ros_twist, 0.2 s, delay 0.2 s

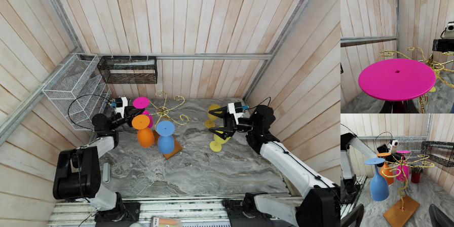R 295 -125 328, 19 98 0, 98 -19 -2, 93. L 388 192 307, 43 -89 15, -90 -44 -1, 13. Camera -51 62 801, 63 -1 -77, -2 -100 0

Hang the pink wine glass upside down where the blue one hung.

right_twist: {linear: {x: 0.000, y: 0.000, z: 0.000}, angular: {x: 0.00, y: 0.00, z: 0.00}}
right_gripper: {position: 0.093}
left_twist: {linear: {x: -0.005, y: 0.002, z: -0.014}, angular: {x: 0.00, y: -0.04, z: 0.03}}
left_gripper: {position: 0.025}
